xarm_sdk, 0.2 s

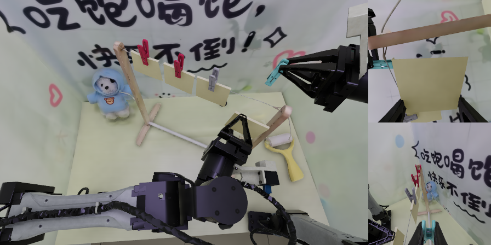R 282 -136 508, 37 91 -18, 92 -39 -9, 15. L 205 -69 399, 92 -37 -10, -5 14 -99, 67. Camera 46 29 754, 41 4 -91, 9 -100 0
right.set_servo_cartesian([281.6, -136.1, 508.3, -151.9, -78.5, 39.4])
right.set_gripper_position(136)
left.set_servo_cartesian([205.3, -68.8, 398.5, -95.7, 6.1, -112.5])
left.set_gripper_position(612)

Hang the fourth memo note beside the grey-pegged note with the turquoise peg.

right.set_servo_cartesian([245.6, -117.9, 539.0, -170.2, -84.3, 59.4])
right.set_gripper_position(0)
left.set_servo_cartesian([207.6, -58.8, 427.9, -92.6, 1.0, -110.8])
left.set_gripper_position(520)
